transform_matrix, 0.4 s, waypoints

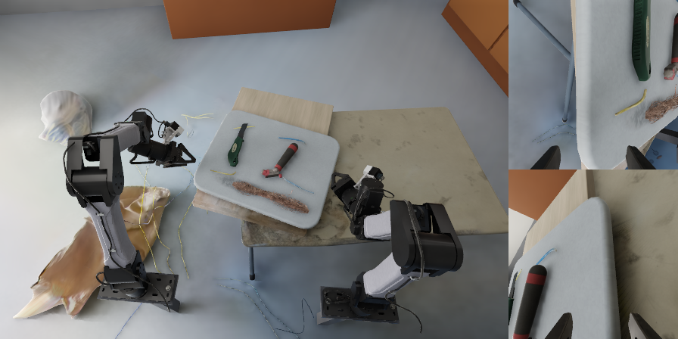R 371 -272 56, 86 21 -46, -21 -67 -71, 45. L 402 239 57, 15 -73 -66, -18 -68 71, 52. Camera -130 -11 907, 52 2 -85, 7 -100 2
right matrix: 0.456 -0.213 0.864 0.371 -0.708 -0.675 0.208 -0.272 0.539 -0.707 -0.458 0.056; gripper: 0.045
left matrix: 0.971 -0.183 0.154 0.402 -0.012 -0.680 -0.733 0.239 0.238 0.710 -0.663 0.057; gripper: 0.052

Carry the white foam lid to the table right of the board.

right matrix: 0.458 -0.205 0.865 0.379 -0.709 -0.671 0.217 -0.236 0.536 -0.713 -0.453 0.018; gripper: 0.052
left matrix: 0.970 -0.183 0.162 0.391 -0.008 -0.686 -0.727 0.199 0.244 0.704 -0.667 0.018
